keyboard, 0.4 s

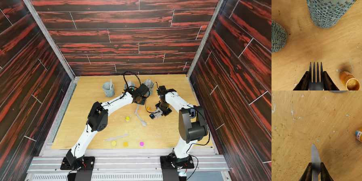R 181 809 416, 1 100 -1, -57 1 82, 15. L 27 814 540, 16 88 46, 94 0 -34, 24. Camera 881, -1 78 62, 100 1 0

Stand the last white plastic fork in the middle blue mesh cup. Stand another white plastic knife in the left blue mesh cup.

R> x5 L> a4 r22 w5 i1 x4
